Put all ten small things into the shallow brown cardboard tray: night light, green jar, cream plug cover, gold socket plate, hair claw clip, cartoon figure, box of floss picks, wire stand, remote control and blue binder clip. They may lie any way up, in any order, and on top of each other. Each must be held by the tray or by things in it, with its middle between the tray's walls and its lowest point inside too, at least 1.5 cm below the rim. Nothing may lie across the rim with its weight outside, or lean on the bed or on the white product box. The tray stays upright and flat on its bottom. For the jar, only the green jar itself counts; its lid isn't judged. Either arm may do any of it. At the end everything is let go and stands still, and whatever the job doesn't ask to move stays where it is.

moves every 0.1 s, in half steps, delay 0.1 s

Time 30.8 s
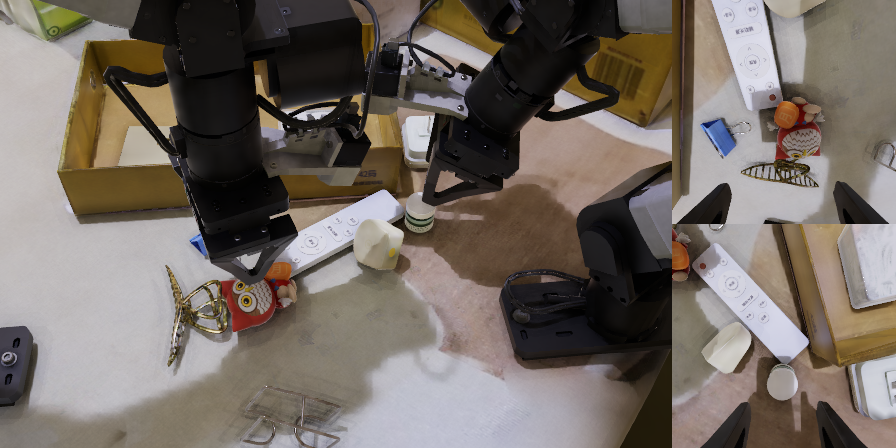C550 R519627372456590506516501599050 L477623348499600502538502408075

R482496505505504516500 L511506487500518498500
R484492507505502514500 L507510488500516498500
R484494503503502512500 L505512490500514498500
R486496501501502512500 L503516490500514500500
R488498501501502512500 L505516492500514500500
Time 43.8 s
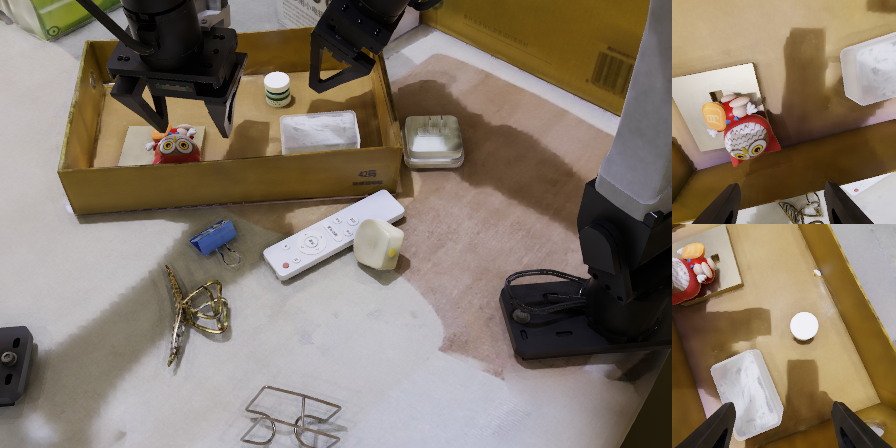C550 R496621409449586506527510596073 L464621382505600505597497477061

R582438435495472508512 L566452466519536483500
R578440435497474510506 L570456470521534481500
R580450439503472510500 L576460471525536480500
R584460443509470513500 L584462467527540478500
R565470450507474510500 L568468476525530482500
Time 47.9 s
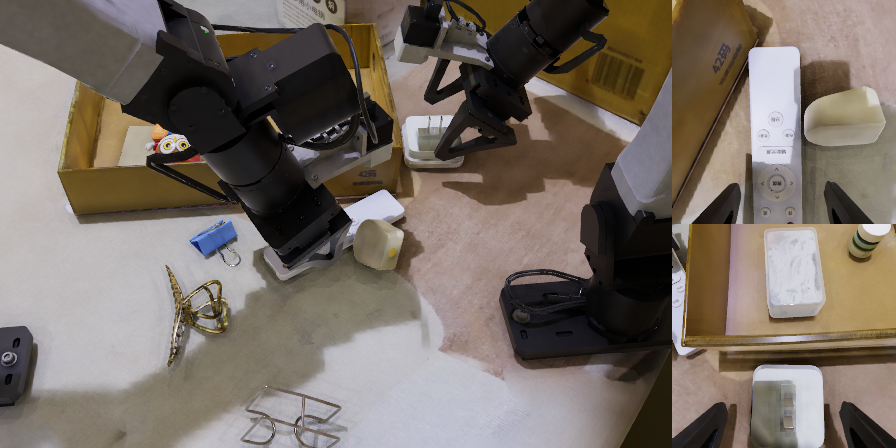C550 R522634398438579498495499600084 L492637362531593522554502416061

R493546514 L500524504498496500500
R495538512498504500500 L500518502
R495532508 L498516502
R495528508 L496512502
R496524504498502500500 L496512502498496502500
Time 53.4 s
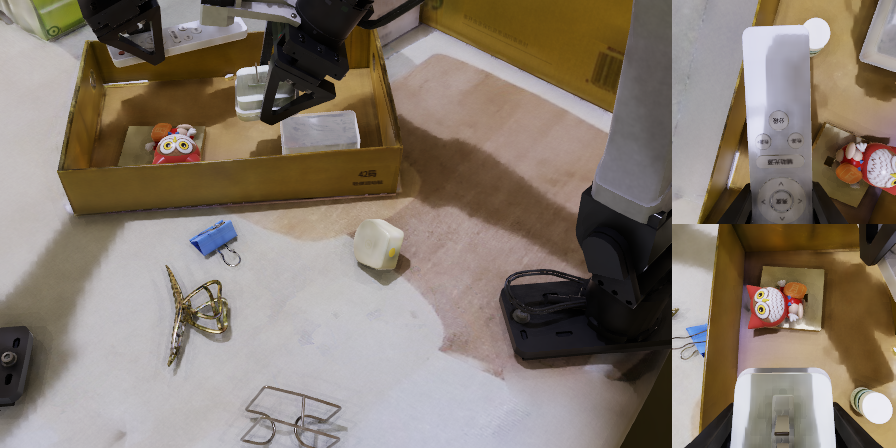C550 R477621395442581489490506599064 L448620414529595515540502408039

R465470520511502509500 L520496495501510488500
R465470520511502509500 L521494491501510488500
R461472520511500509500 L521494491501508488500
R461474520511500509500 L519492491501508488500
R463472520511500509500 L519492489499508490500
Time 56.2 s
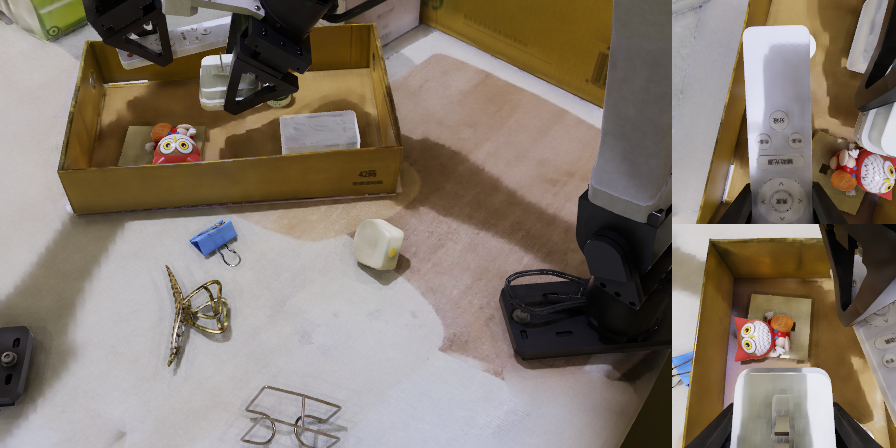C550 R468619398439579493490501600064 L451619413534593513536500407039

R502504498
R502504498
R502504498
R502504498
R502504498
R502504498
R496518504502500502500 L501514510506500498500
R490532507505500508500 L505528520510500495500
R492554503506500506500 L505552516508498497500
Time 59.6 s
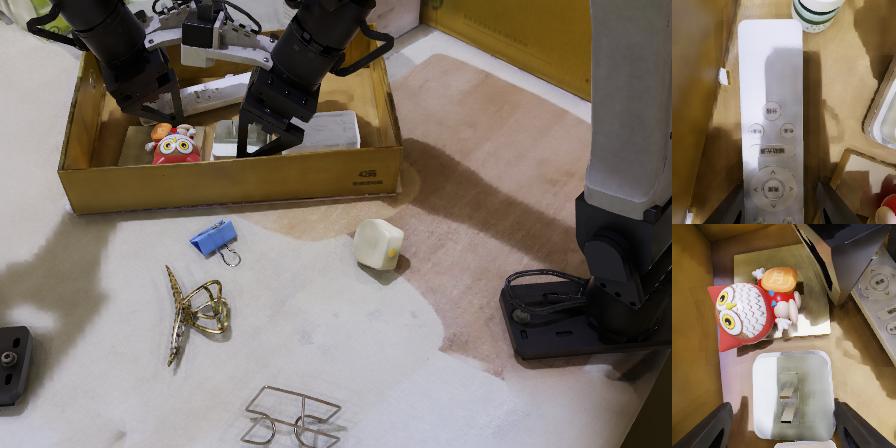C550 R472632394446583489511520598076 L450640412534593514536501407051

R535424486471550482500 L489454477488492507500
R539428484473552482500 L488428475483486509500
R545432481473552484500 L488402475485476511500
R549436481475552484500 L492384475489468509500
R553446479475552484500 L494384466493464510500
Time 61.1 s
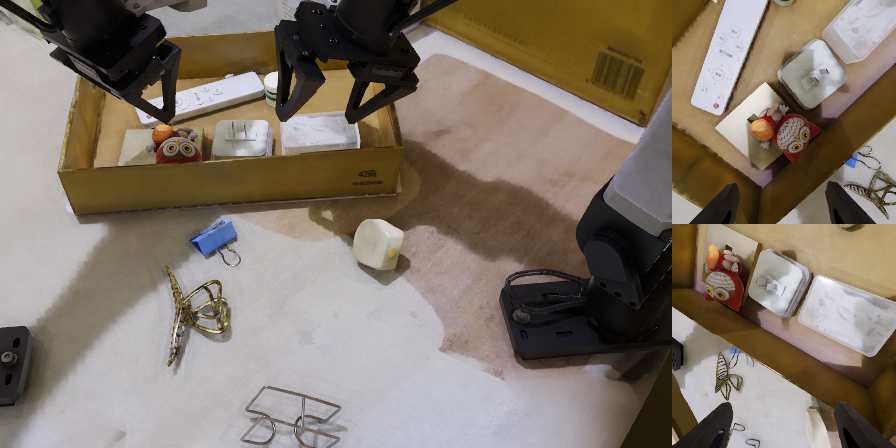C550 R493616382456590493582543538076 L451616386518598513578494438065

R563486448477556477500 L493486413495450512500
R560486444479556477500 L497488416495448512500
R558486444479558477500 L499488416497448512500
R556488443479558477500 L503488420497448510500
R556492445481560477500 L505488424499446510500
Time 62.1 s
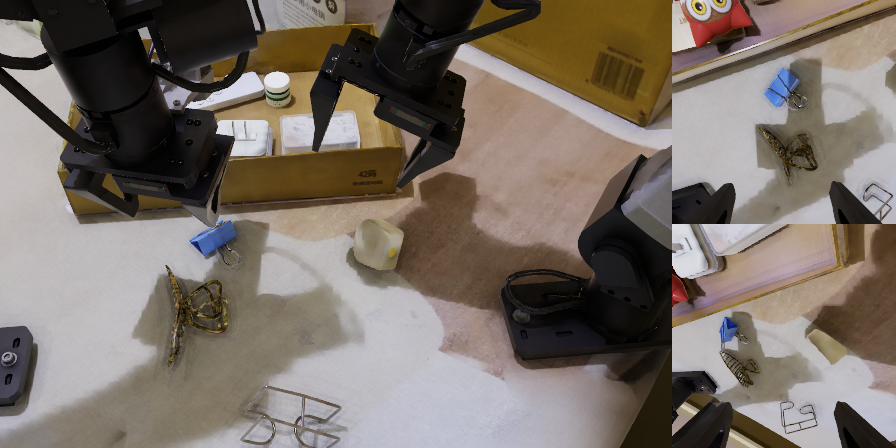C550 R503614362466594493591531471076 L463617351505599510598497481069

R529534482487560483500 L531516460506448502500
R520524493493548488500 L523512479506458500500
R514522501497542490500 L518516493508464499500
R512522505499538492500 L510518501508472499500
R512524505499534490500 L504522502508476503500
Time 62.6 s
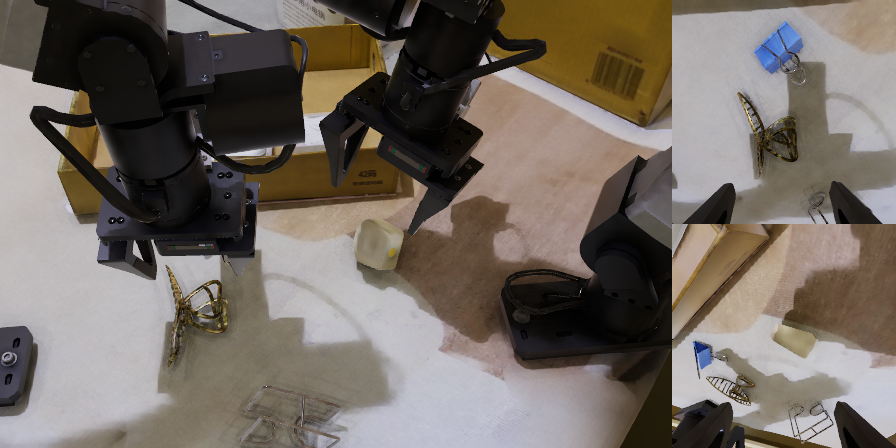C550 R507620357472596492581519444076 L468623342500600509600500505069

R514524505499530490500 L496524502508482505500
R512522507501522490500 L492520503508488506500
R514522507501518490500 L490514505508492505500
R514520507501514490500 L490510507508496505500
R514520507503512490500 L487510509508498506500
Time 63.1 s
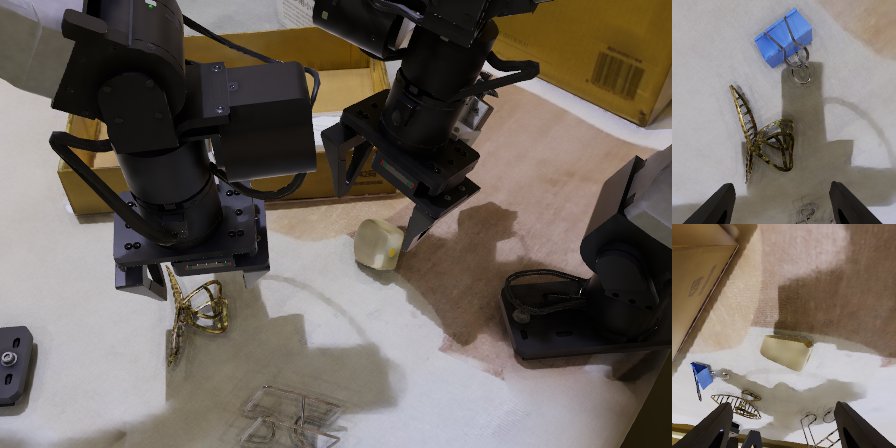C550 R507625356473596492572515433076 L469627341499600509599500514069

R516520507503512490500 L485512509508498506500
R516518505503510490500 L485510509508498506500
R516512505503508490500 L485506509508500506500
R516508505505504492500 L489500509508500506500
R516504505505504492500 L489498509508500506500
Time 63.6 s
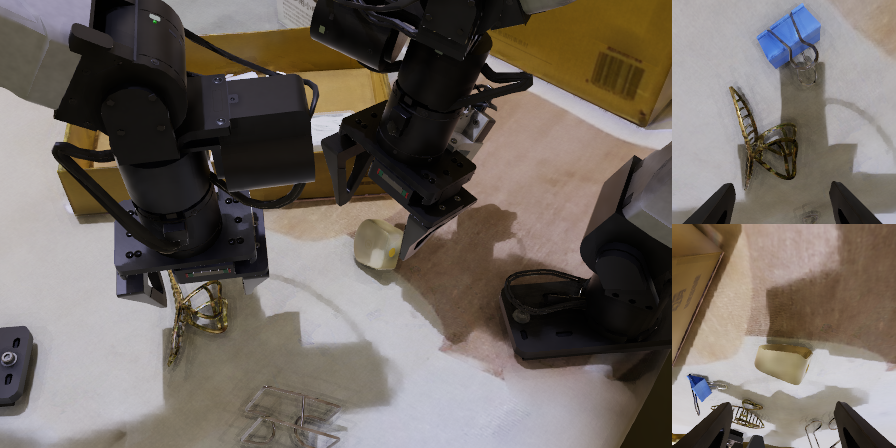C550 R507627356474596492569513429076 L468630341499600509599500516069

R516504505505502492500 L487498509508500506500
R516502505505502492500 L489496509508500506500
R516502505505502492500 L490496507506500504500
R514502503505502492500 L490498503504500504500
R512502503502502494500 L490498501
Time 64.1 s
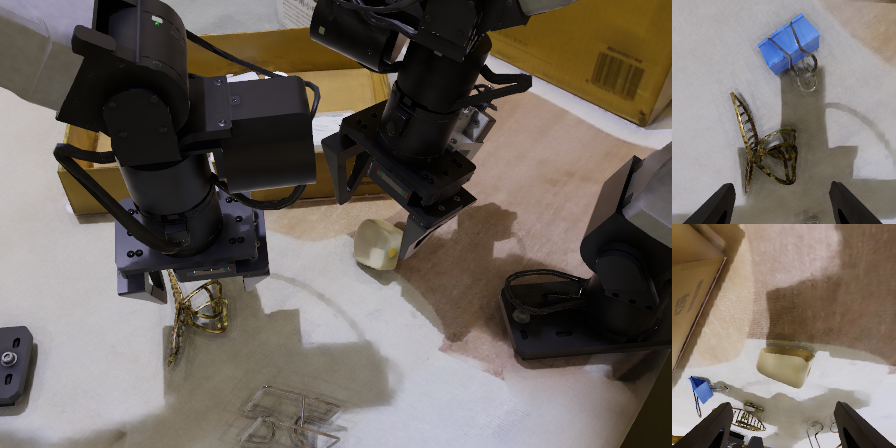C550 R507628357475597494569513429076 L468630342498599511599500516069

R510500501 L490498499
R510500499 L492498497
R508500497 L494498498
R508500497 L496498498
R506500496
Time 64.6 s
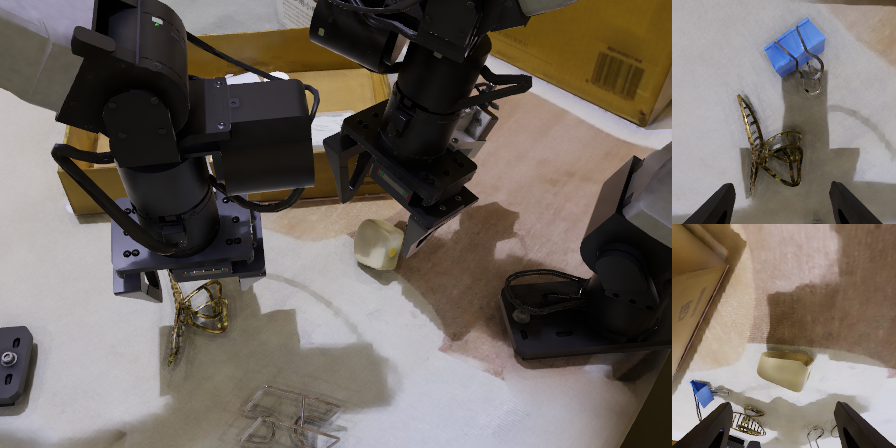C550 R508628357477597495569513429076 L467630342496599512599502516069

R504498498
hold
hold
hold
hold
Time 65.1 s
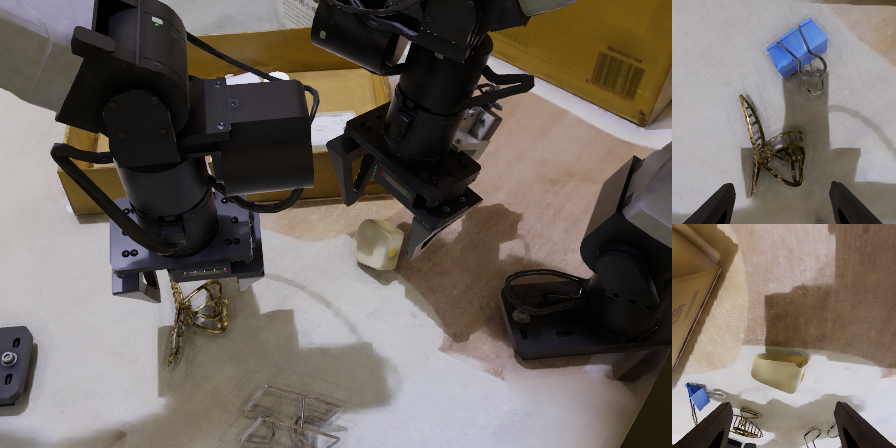C550 R509628357478597494569512429076 L467630342496599512599503516069

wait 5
R486510505504500506500 L506498502500500496500
R475524512505500510500 L512498505502500494500
R475536514505500510500 L515512509503500490500
R477544513503500508500 L519528511503498488500
R481544511 L515540513503498488500
R483542509502498504500 L513546511503500490500
R486536507 L513544511502500494500
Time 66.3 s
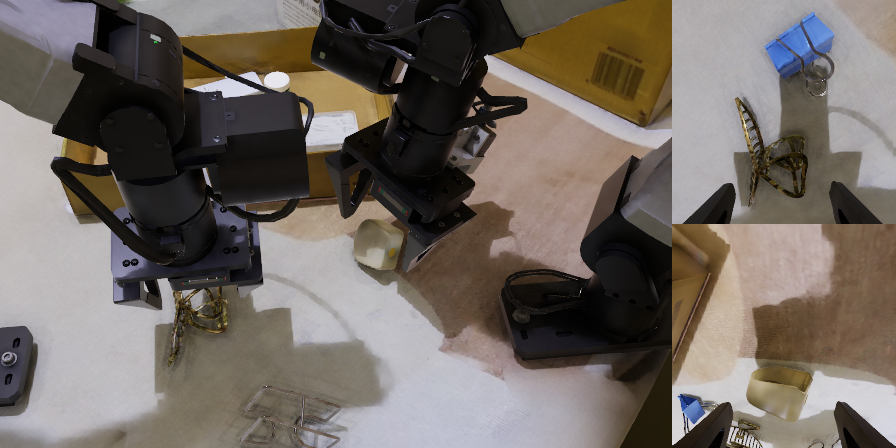C550 R508634357477597495569512428076 L466634342497599512599501516069

R488534507500498502500 L511542511
R490528505 L509538511500500498500
R492526505 L505534508
R496522504 L505528508500498500500
R496520504500498500500 L504524506
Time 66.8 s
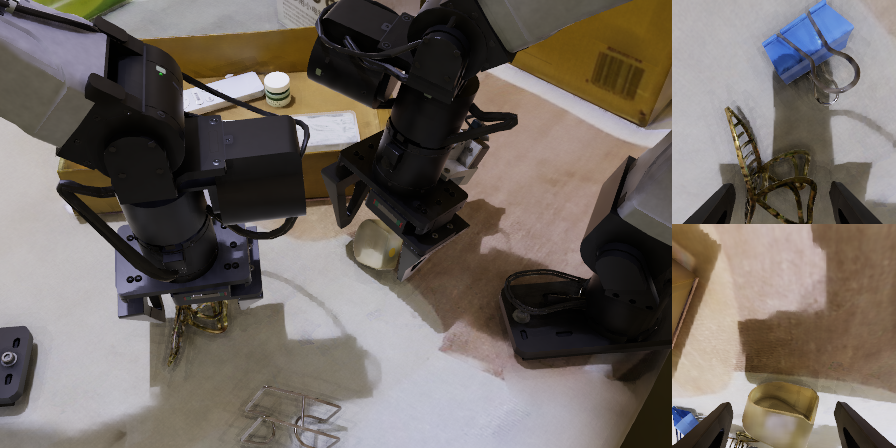C550 R507638358477597495569513428076 L466638343498599512599500516069

R496516504 L504520506
R496514504 L502518506
R494512504500498502495 L504516506500500502495
R494512504500498502495 L504516506500500502495
R494512504500498502490 L504516506500500500490
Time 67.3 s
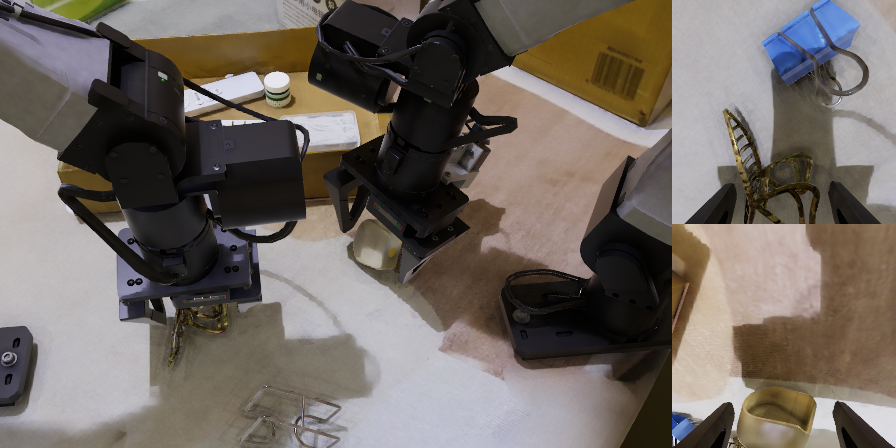C550 R507638358478597495569512428073 L466639342497599512599501516066

R496510504500498502490 L504514506500500500490
R498506502500498502490 L504512506500500500490
R498502500500498502490 L504508504500500500490
R498502500500500500490 L502504502500502500490
R500502500500500500490 L500502500500502500490
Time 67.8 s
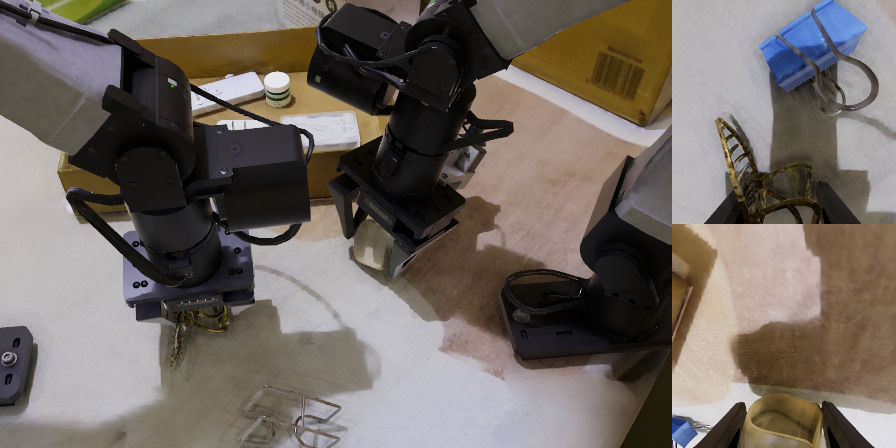C550 R507640359477597495569513429052 L467641343497599512599501517046

R500500500500500500490 L500500500500502500490
R502502498500500498490 L500500500500500500490
R502500498500500498495 L500500500500500500490
R502500498500500500495 L500500500500500500495
R500500498500500500495 L500500500500500500495
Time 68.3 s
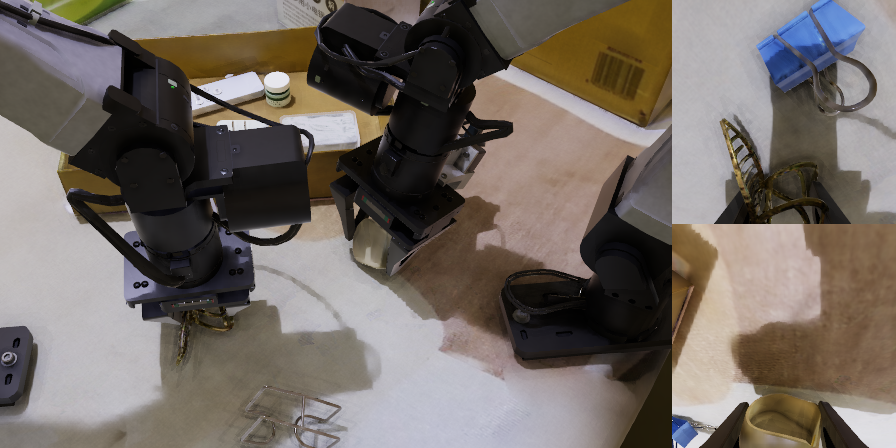C550 R507640359477597495569513429051 L467641343497599512599501517041

R512492493496500494505 L484480497500502506495
R523482487495500490500 L468462494497504514505
R527462486493494488500 L468428496495518512500
R529442484493488486500 L474396500495530508500
R519422487495478492500 L493376518496542496500
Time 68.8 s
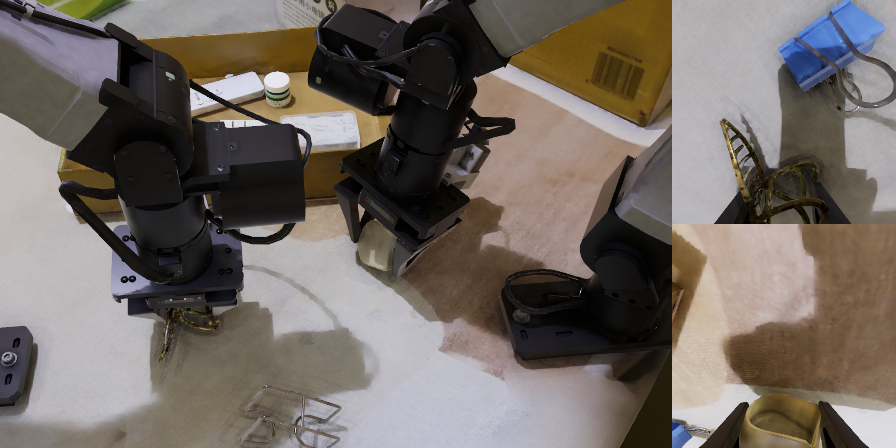C550 R509638357482598493571508430051 L463636344493599512599506511041

R510412493498470496500 L494378526495550492500
R508412497496464498500 L487396543496554494500
R510414499496462498500 L485410553496560494500
R506420504496462498500 L486428563499560492500
R501428508496462498500 L488438567499562488500
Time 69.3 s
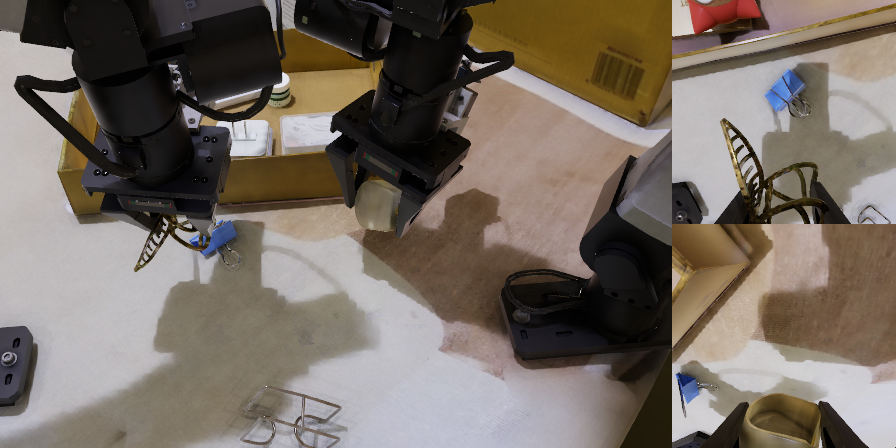C550 R507624360482598491583510445051 L463619356502599512599500484041

R504446506494470496500 L495450548499552488500
R499456514494470496500 L497456548501554488500
R495460520494468498500 L498460556503556486500
R493462520494472500500 L501464550503546486500
R488464525496470500500 L500466558505548486500
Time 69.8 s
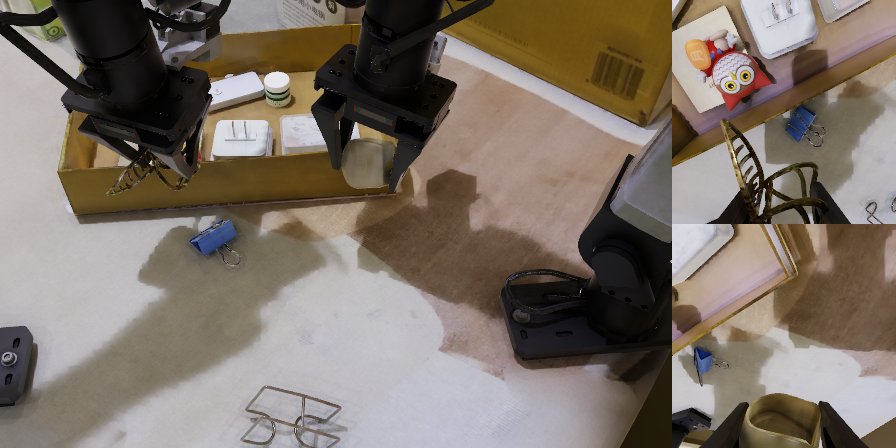C550 R504616366484598488591510460051 L458616370507599511592498460041

R486468529496468500500 L504470564507552486500
R488470525496472500500 L508472557505546486500
R488474527494470500500 L506474565507548486500
R488476529494468500500 L508472569507552484500
R488478525494474500500 L512472563507544484500
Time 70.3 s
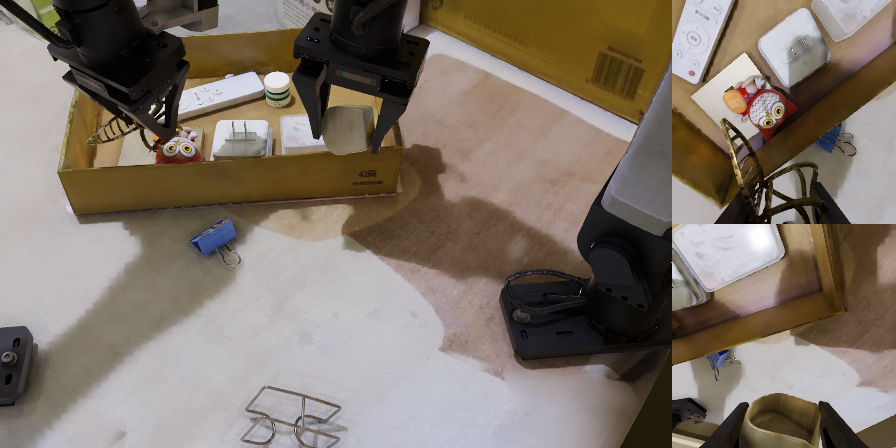C550 R499614373486598485596510476051 L453615381510599509579497439041

R488480527494472500500 L510472569509546485500
R488480529494468500500 L511472573511550483500
R488482525494474500500 L514472565511544483500
R486488527494472502500 L510476571513544485500
R486490527494472502500 L509476573513546485500
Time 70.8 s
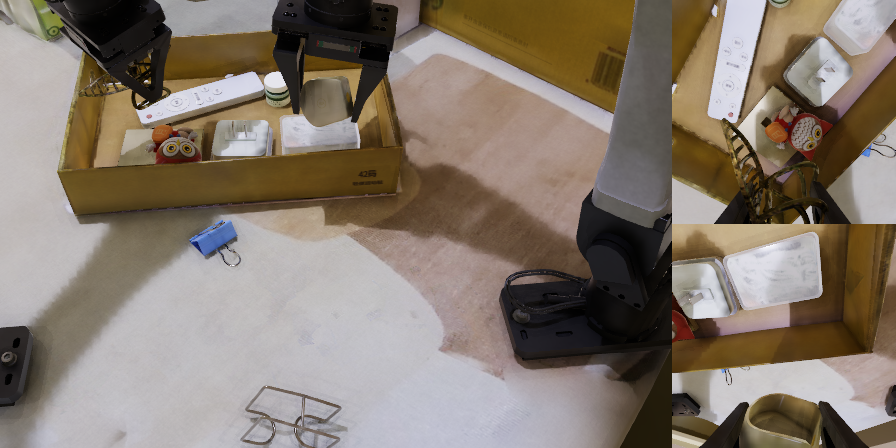C550 R495614381488598483599511490051 L449615392514599508565497424041

R486488527496474504500 L511476573513542485500
R489494521496478502500 L510482569513538485500
R495496512496480502500 L513486555513536485500
R495498508494484502500 L517488551513532485500
R497498508494488502500 L519486547513528485500
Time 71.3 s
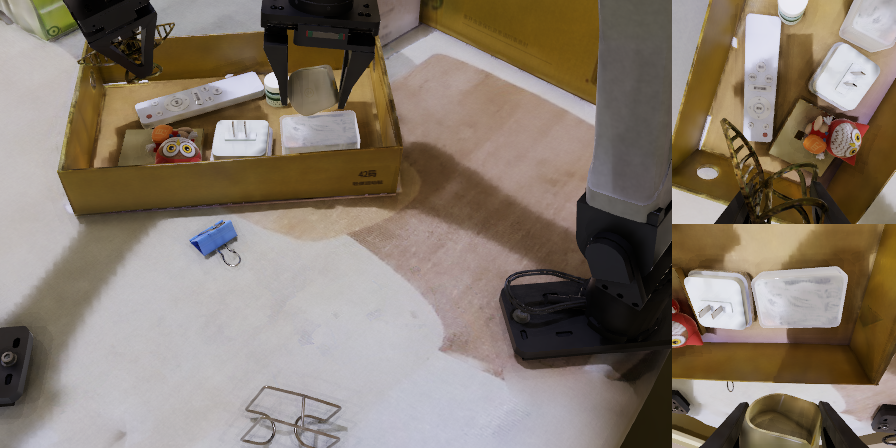C550 R492616387489598481599512504051 L446616404518598508547499412041

R496494506496490502500 L521482541511522487500
R496492502496492502500 L524484534511516487500
R498494500496494502500 L524488526509512487500
R498496500 L523492521507510486500
R498498500 L521496519505508486500
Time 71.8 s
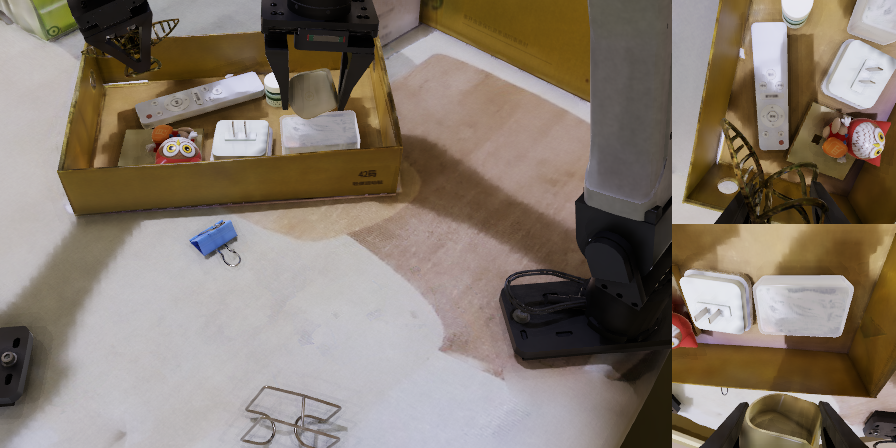C550 R492617388490598480599512509051 L446617408519598509539501408041

R498500500496498502500 L519502517505506488500
R498502500 L521502515503506488500
L521498509503504488500
L520498505501504490500
L518494505501502488500
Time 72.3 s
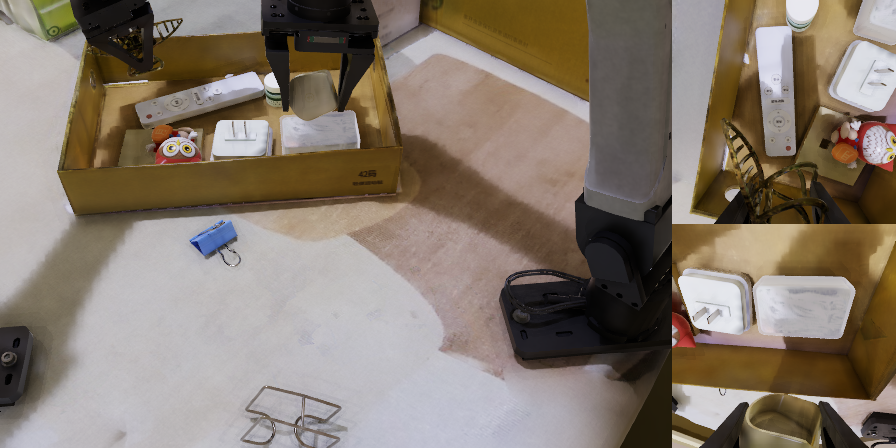C550 R492618388490597480599512510051 L446619410520597510536502407041

L518494503501502490500
L518494503501502490500
L518494503501502490500
L518494503501502490500
L514496501501502492500
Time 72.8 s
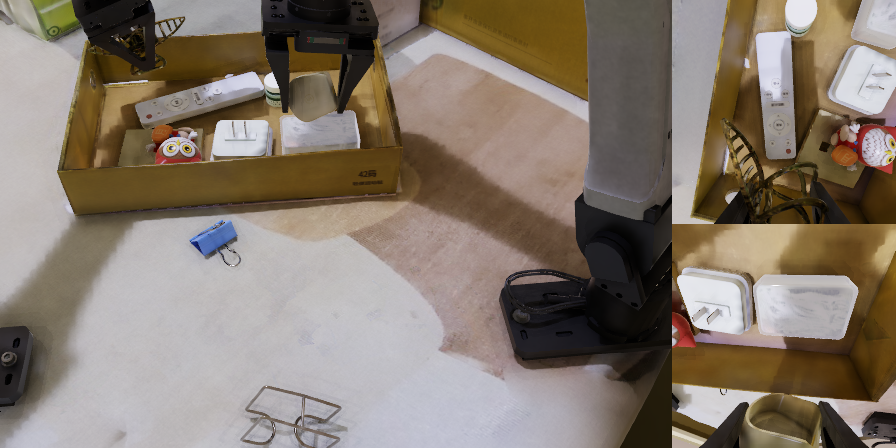C550 R492618388490597478599513510051 L447619410523597510536501407041

L508496501
L504498500
hold
hold
hold
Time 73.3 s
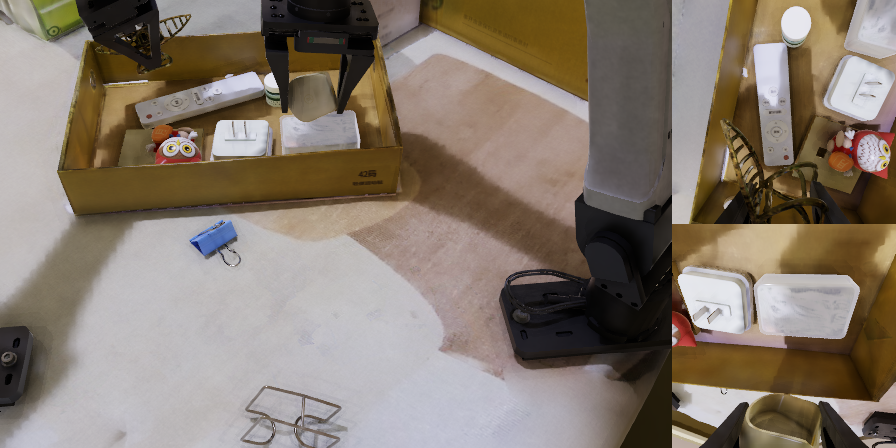C550 R492618388489597478599513510051 L448618410525596510535501406041

hold
R494518508504498502500 L501504508504498500500
R487542513508498506500 L505508514508498499500
R489556509506498504500 L505530514508498499500
R500566500 L503552510506498498500
R502560498 L502560504
R504554496502500500500 L502562504502498500500
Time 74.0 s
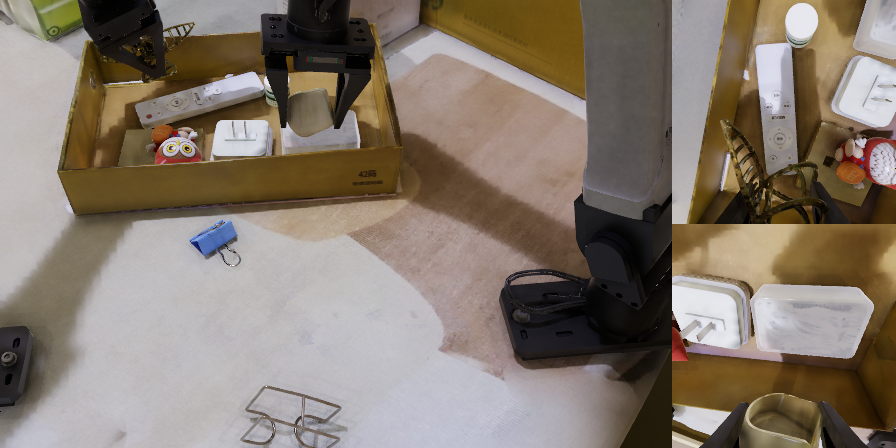C550 R492626388489597479599514510051 L448625410526596512535502406041

R502544498 L502552504502498502500
R502542498 L502544504500498502500
R504536498500500498500 L500534502
R504532496 L498528500
R504526496 L498522498500498502500
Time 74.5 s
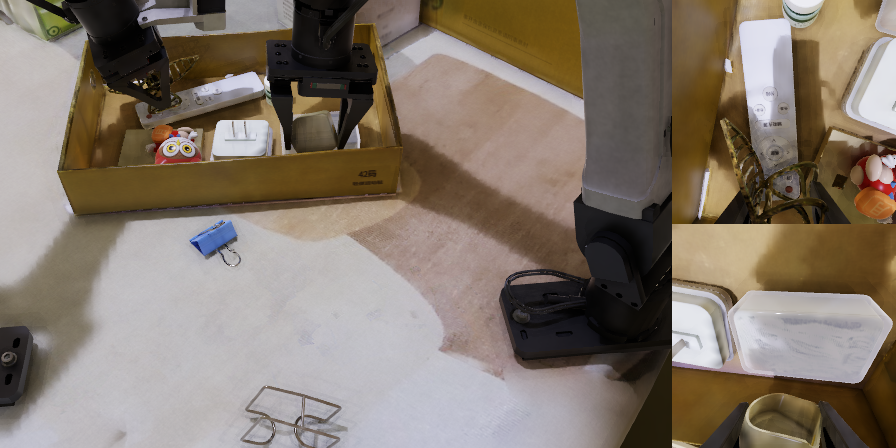C550 R492631387489597478599513510051 L448633410526596511535502406041

R506522494 L498518498
R506518494 L498514498498498502500
R508518495 L498512496
R506516494500500498514 L498510496498498504514
R506514494500500498513 L498508496498498502513
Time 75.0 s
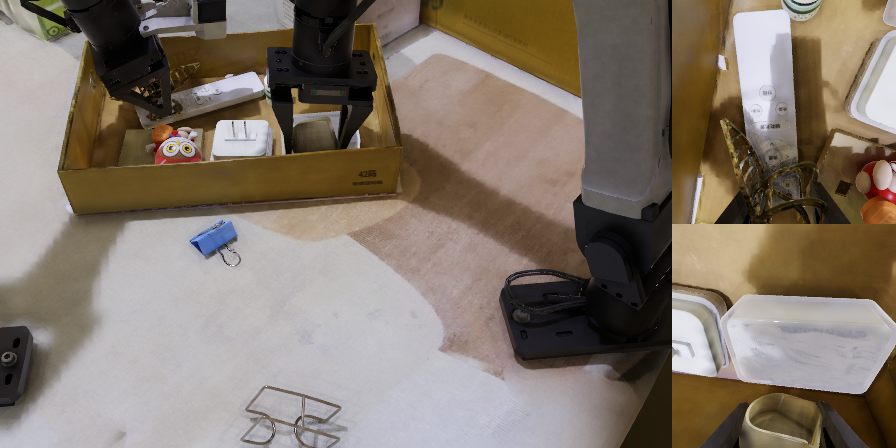C550 R492633387489597479599513510055 L448635410526596511535502406045

R506512496500500498508 L498508496498498502508
R506512496 L498508496
R506512496 L498508494
R504508498 L498506496
R515482489496498494500 L495504492496498504500
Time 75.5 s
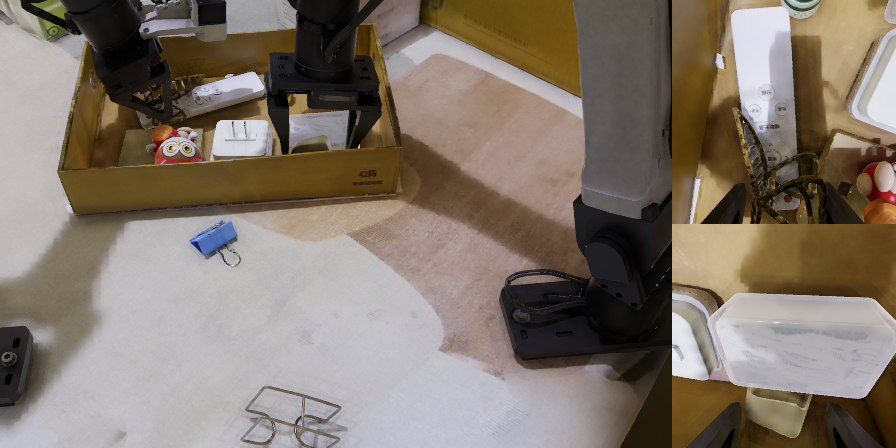C550 R493634387490597478599513510064 L448635410525596511535501406053

R525456482493498488500 L493504490494498504500
R527428480495488490500 L491490485492500505500
R525400484498478494500 L487478479490500507500
R521388485504472498500 L487466477489502509500
R526372476510462507500 L489438479495514512500
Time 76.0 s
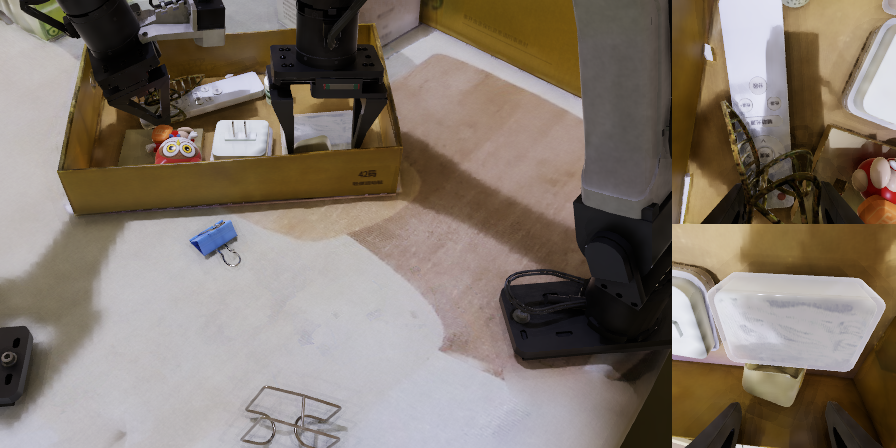C550 R494629385493597475598511514064 L447636408524597507535498406053

R534362468515456511500 L493412484501526514500
R547378449519450513500 L502400476507538516500
R556398433523448515500 L510394465513548517500
R550434441517460509500 L506414464511538513500
R560466436514462503495 L507428460509536513500
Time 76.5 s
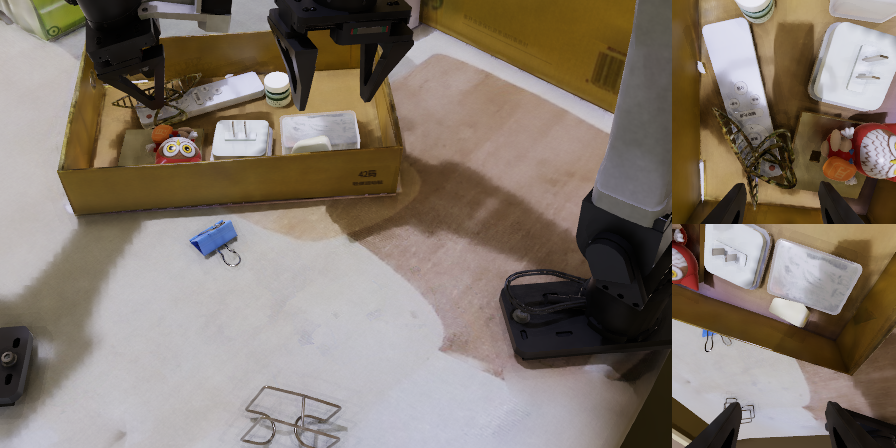C550 R498609380487598483590519539064 L449626405519598504520500402053

R562488436512462501495 L507438460509536513500
R562494432512462501494 L511442459511536511500
R556490431518462507492 L517442455513538509495
R550492433519462509494 L515444455513536509495
R548498433519462509500 L513454449511536511494
